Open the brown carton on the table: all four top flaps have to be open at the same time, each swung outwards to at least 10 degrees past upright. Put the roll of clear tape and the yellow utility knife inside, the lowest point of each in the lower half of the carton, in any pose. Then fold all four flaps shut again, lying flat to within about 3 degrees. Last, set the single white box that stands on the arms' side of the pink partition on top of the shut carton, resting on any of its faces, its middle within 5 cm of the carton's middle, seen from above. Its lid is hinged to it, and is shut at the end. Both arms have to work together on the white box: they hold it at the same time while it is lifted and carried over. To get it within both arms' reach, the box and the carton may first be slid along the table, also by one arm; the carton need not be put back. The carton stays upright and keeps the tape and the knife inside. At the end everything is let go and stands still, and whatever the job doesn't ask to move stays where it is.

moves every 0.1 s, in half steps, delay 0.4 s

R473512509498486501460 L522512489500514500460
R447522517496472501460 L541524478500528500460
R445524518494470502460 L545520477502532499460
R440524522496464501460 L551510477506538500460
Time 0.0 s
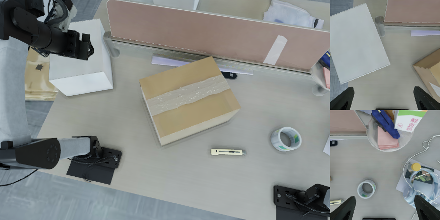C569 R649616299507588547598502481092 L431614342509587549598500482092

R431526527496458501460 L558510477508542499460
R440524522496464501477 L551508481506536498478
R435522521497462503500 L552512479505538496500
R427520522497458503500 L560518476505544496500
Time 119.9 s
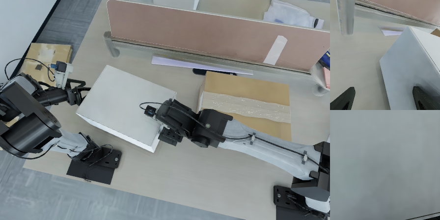C569 R500660298465586538540477589089 L424660334572544554569457442089

R448428502507494523500 L538458488492508482500
R453396505509494527500 L541440491492510484500
R456374506510494530500 L544430492495512485500
R461360504511494534500 L546426491495512485500
R465350503514492537500 L544426492495512485500
R474350498514490537500 L551420489495512485500
R484340495515488539500 L559414487495512485500
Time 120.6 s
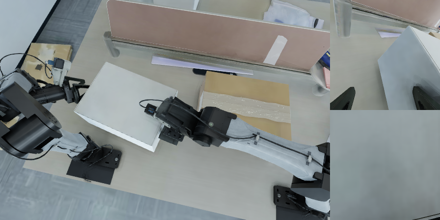C569 R501653298466586538540477589089 L426652334575542551566452442089

R477352495513488540500 L551438488496510489500
R485344492514486544500 L560436489496508487500
R494344489514486544500 L572428487493510485500
R510352486512484542500 L592424480490512482500
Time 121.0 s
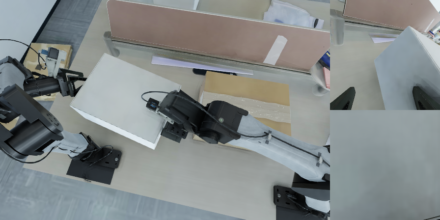C569 R503647299465585539541477588089 L428642334578540548562449441089

R517366486512484542500 L603428475488512477500
R511392488511484539500 L598442472485512473500
R514418491509484535500 L605450466479516469500
R520438496507484529500 L612456463475520464500
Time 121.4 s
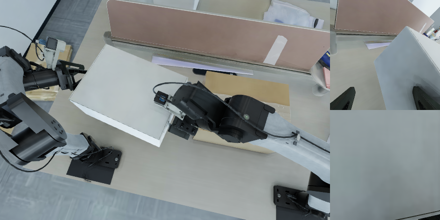C569 R509631299458581541540476588089 L435630335580537547560450437089

R518456498506484525500 L611462459475520462500
R521464499506484525500 L612468451468524460500
R527468498506482525500 L619470444464528459500
R518472498506484523500 L610472443466530461500
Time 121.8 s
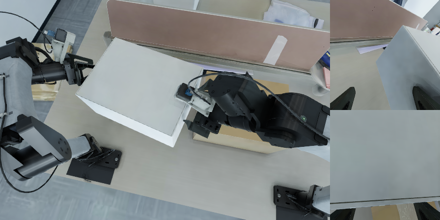C569 R520619297448574543540477589089 L446625335583537542556450433089

R520472498506482523500 L613476440460532463500
R527474498506480525500 L615482439458536463500
R518478498506480523500 L608484437459538465500
R520474496508478525500 L606488432454538469500
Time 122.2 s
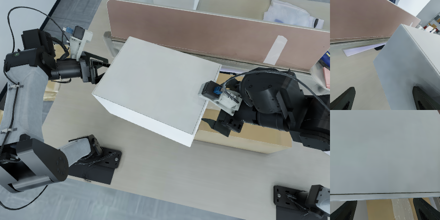C569 R530617298443570543539477589089 L457625335587536535550445433089

R525474498508478525500 L609492435457540472500
R520474496507478523500 L603496435458542474500
R520472496508476525500 L605498434455542477500
R526472496509476527500 L608498437455544479500
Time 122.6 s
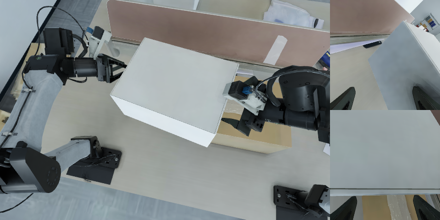C569 R542617298438567542537478590089 L469626334591534525542435436089

R519474494506476525500 L599494436460542481500
R520474491506476525500 L600494433459542484500
R527476493506474525500 L603486437465542484500
R523478493506474523500 L599484436468540485500
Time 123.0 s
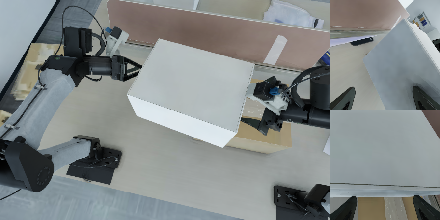C569 R553617298434562542536478591089 L481627333594532514533427440089

R524478490506474523500 L599484436467540488500
R532480487504472524500 L605480436469542489500
R526484489503474522500 L599478436473540488500
R527480491504472524500 L601478435475538489500
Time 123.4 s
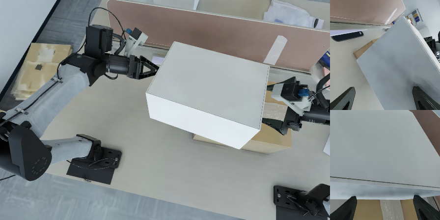C569 R567617299428556541534478591089 L495629331596530500525418448089

R530476494504470526500 L605478434474538492500
R523476494504472526500 L599480436477538493500
R524472496509470527500 L601484435477536493500
R529470499507470529500 L607488433477534495500
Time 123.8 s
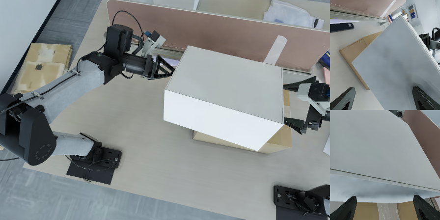C569 R578617299424551540533478592089 L507631330596527490520413456089

R521466501507470529500 L598490434478532497500
R523454507517472532500 L601502435479528501500
R527446506522474535500 L607510435484526501500
R513444506521476533500 L591508437487524500500
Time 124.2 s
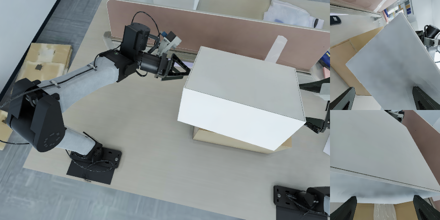C569 R589618300422548539534480592089 L518630329595524481515409461089

R501454510526476534500 L576526435488520502500
R496466508524478534500 L571542435489518504500
R491480505518480534500 L561562436488518508500
R480490504515482533500 L548576436487516511500
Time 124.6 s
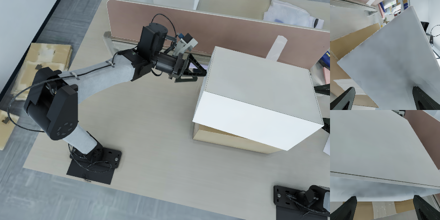C569 R602622301421548537534484593089 L530631327594521473512406467089

R468494500509484535500 L538582441487512513500
R464494499503486535500 L531588446486510515500
R462482500502488537500 L529580448486508515500
R461480498501488535500 L528580451489508516500
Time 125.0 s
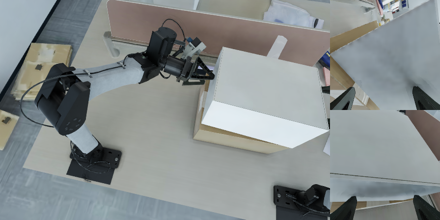C569 R607625301421548538531479593089 L535633326594519471509406467089

R466482500499490530500 L522580457487506517500
R472486503497492524500 L516578465485504520500
R482488504497494518500 L505564482487500517500
R494490506496498514500 L494550496490496514500
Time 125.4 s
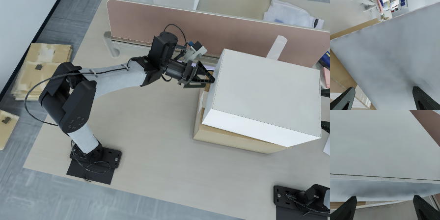C569 R608629301420546538531477592089 L536636325594518470507406467089

R504486501497498511500 L485532505493496511500
R514482498499498511500 L477518514496494508500
R517480501502496508500 L477500518501494504500
R521474506510496505500 L473490519503494501500
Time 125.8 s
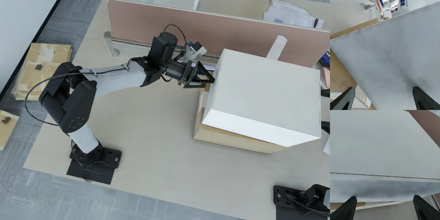C569 R608629301420546538531477592089 L535637324593518469508405468089

R518474505512494504500 L472480518504496499500
R518476505513494506500 L475474513506496498500
R515478508513494506500 L478476511506498498500
R514478510513496506500 L483476512507498496500
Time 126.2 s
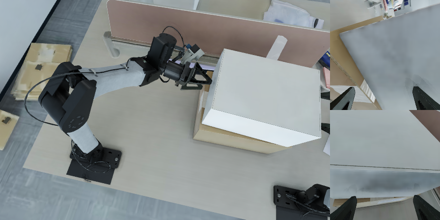C569 R610629299419546537532482593089 L533639325593521470512405472089

R510478511511496507500 L485478513507498496500
R510478511509498508500 L485476513505498496500
R512478511509498508500 L485476511506498498500
R512478511509498508500 L485474511508496498500
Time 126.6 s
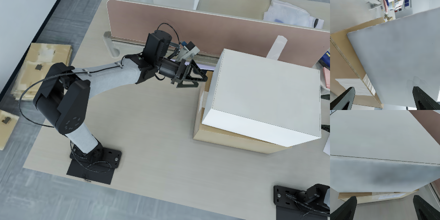C569 R613628297419546536531481593089 L530638326593521470512405471089

R508482512509498508500 L490476509507496496500
R505484515508498506500 L494478508507498496500
R501484515505498509500 L496484508
R501484515505498509500 L497486509
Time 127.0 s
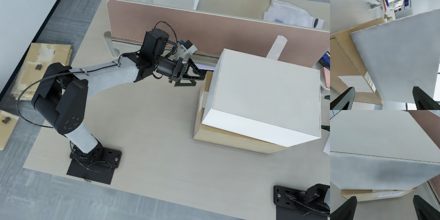C569 R615627296419546537531480593089 L527637327593521470512405471089

R501486515503500510500 L497486509
R501484516505500509500 L497488509504496499500
R500486513502500508500 L498488507
R501490508 L499490504
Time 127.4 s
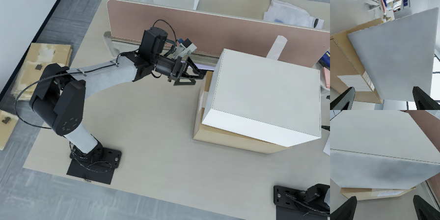C569 R615627296419546537530478593089 L527636327593520470511405470089

R499494504 L499494504
hold
L501502504
L501504502
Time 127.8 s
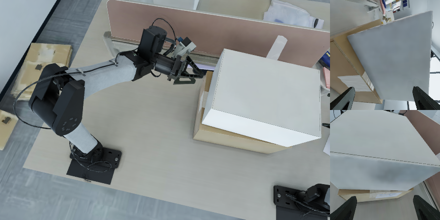C569 R616625297418543537530478593089 L527634328593520470510405469089

hold
hold
hold
hold
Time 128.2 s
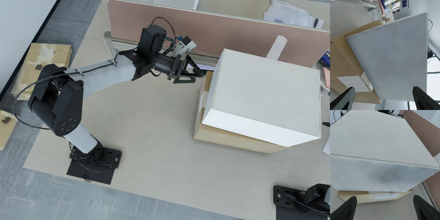C569 R616625298417542537530478593089 L527634328594520471510406469089

hold
hold
hold
hold
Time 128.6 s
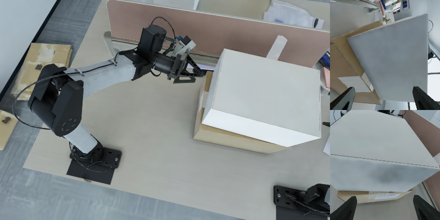C569 R616625298417542537530478593089 L527634329594520472511406469089

hold
hold
hold
hold
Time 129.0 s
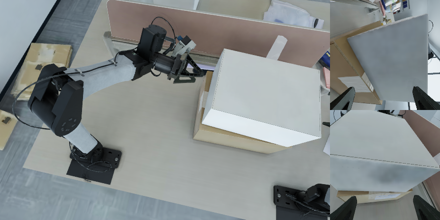C569 R616625298417542537530478593090 L527634329594520472511406469089

hold
hold
hold
hold
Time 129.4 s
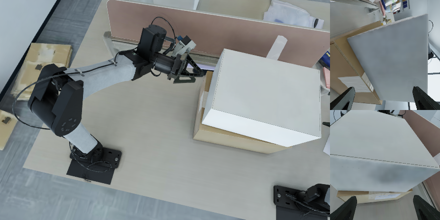C569 R616625298417542537530478593090 L527634329594520472511406469089

done
